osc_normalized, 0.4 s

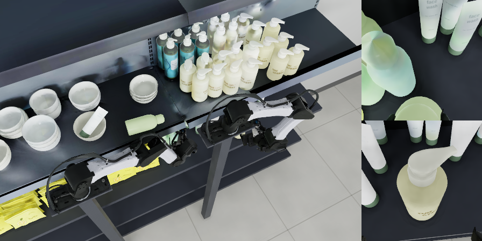R 96 -549 -351, 83 -6 -56, -8 -100 -1, 91. L 199 -198 -359, 67 -41 -62, -52 -85 0, 37. Camera -516 156 1116, 48 -23 -84, -43 -90 0

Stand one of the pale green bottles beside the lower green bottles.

[0.000, 0.000, 0.000, 0.000, 0.000, 0.000, -0.99, 0.006, -0.060, 0.061, -0.031, -0.020, 0.001, -0.55]
